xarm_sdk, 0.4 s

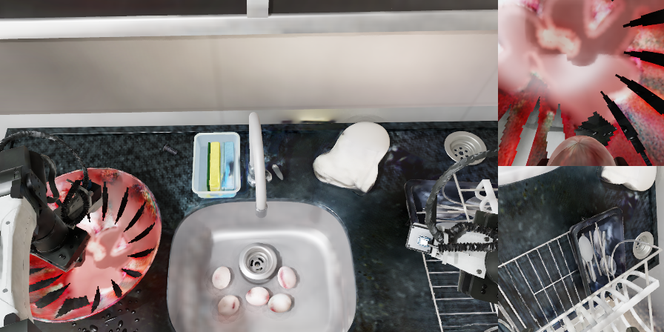R 276 -283 313, 47 -3 -88, 85 -26 46, 56. L 341 338 129, -2 -1 -100, -45 -89 2, 39. Camera 77 19 912, 49 0 -87, -2 -100 -1
right.set_servo_cartesian([275.8, -282.7, 312.5, 152.5, -5.6, 76.0])
right.set_gripper_position(503)
left.set_servo_cartesian([340.7, 337.7, 129.4, 179.0, 0.9, -26.5])
left.set_gripper_position(353)

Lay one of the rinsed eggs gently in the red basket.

right.set_servo_cartesian([275.7, -282.6, 312.7, 152.5, -5.6, 75.9])
right.set_gripper_position(506)
left.set_servo_cartesian([358.9, 377.4, 94.7, 179.8, -0.1, -31.7])
left.set_gripper_position(311)
